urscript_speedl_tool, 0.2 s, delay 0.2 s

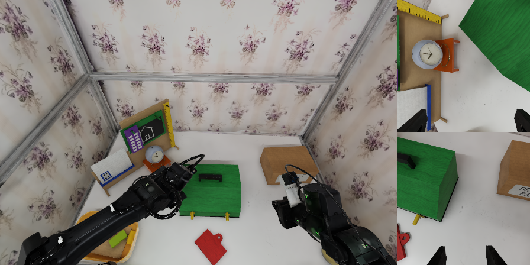R 262 606 270, -19 70 68, 96 0 27, 37. L -117 653 366, -9 74 66, 58 58 -57, 90. Camera 851, 0 72 70, 100 1 0

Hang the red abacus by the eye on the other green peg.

speedl(in_tool([0.000, 0.000, 0.000, 0.00, 0.00, 0.00]), a=5) # right
rq_move(148) # right
speedl(in_tool([0.067, 0.160, 0.020, -0.65, 0.23, 1.05]), a=5) # left
rq_move(5) # left
